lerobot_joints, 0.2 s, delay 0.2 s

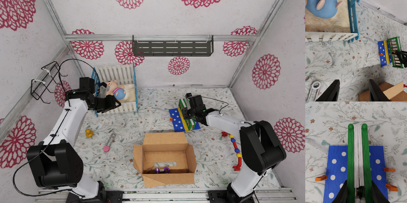R joints 21 105 66 -10 8 7, 448 -156 89, 66 10 -75, 18 -98 2, 32. L joints 6 94 84 -51 30 -9, 402 255 217, 47 -46 -76, -3 -86 50, 46. Camera -57 52 803, 64 1 -77, -1 -100 -1
{"right_j1.pos": 20.6, "right_j2.pos": 105.3, "right_j3.pos": 65.8, "right_j4.pos": -10.3, "right_j5.pos": 7.9, "right_j6.pos": 7.3, "right_grip.pos": 35, "left_j1.pos": 5.7, "left_j2.pos": 94.4, "left_j3.pos": 84.4, "left_j4.pos": -51.3, "left_j5.pos": 30.4, "left_j6.pos": -8.9, "left_grip.pos": 50}

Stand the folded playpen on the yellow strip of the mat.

{"right_j1.pos": 20.5, "right_j2.pos": 105.7, "right_j3.pos": 63.5, "right_j4.pos": -5.7, "right_j5.pos": 7.1, "right_j6.pos": 7.1, "right_grip.pos": 0, "left_j1.pos": 5.7, "left_j2.pos": 94.4, "left_j3.pos": 84.4, "left_j4.pos": -51.3, "left_j5.pos": 30.4, "left_j6.pos": -8.9, "left_grip.pos": 50}
